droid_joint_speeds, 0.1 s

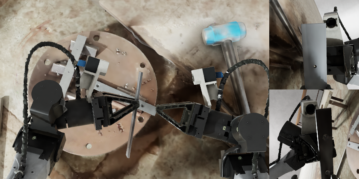R joints 3 69 25 50 -71 79, 263 -56 248, 27 96 3, 28 -5 -96, 37. L joints -14 75 38 21 64 -50, 279 4 232, 19 -98 -12, -40 -18 90, 21. Camera 87 0 1049, 27 0 -96, 0 -100 0

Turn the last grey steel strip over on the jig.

[-0.13, -0.32, 0.08, -0.75, 0.12, -0.29, 0.59, -0.14, -0.01, 0.59, -1.66, -0.33, 1.35, 1.00]
